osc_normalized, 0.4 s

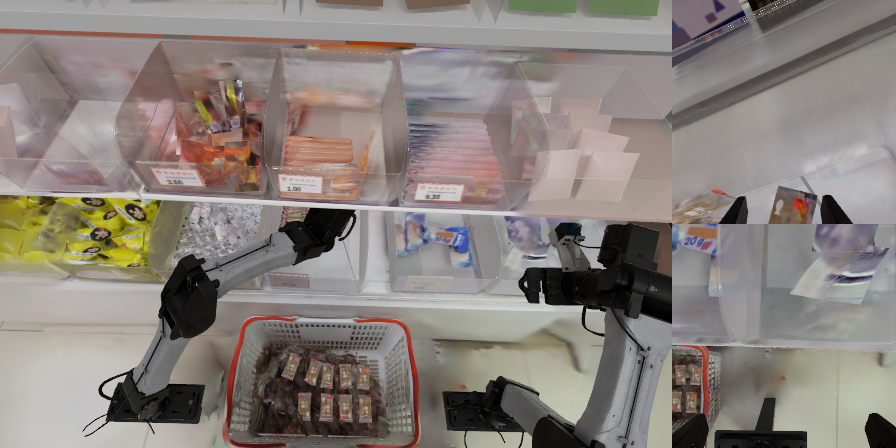R 200 -445 183, 45 0 -89, 2 -100 1, 95. L 472 0 67, 89 -7 -45, -23 -92 -32, 45. Camera -104 -8 838, 55 -1 -83, 2 -100 2

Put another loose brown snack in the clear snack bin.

[0.000, 0.000, 0.000, 0.000, 0.000, 0.000, -1.00, -0.003, -0.003, -0.002, 0.000, 0.004, 0.001, 0.05]
